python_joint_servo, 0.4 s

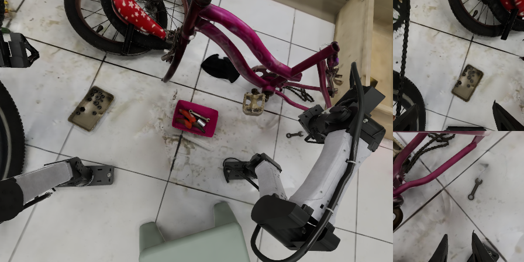R joints -40 54 56 -68 6 16, 147 -455 192, 25 -35 -90, -84 -54 -2, 27. L joints 13 76 99 -84 6 11, 272 355 320, 48 0 -88, 1 -100 0, 92. Camera 3 0 721, 22 -14 -97, -3 -99 13
right.servo_j([-0.698, 0.938, 0.977, -1.183, 0.112, 0.284])
right.gripper.move(0.027)
left.servo_j([0.224, 1.330, 1.722, -1.472, 0.110, 0.191])
left.gripper.move(0.092)

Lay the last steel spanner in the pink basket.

right.servo_j([-0.733, 0.976, 0.761, -0.957, 0.227, 0.463])
right.gripper.move(0.026)
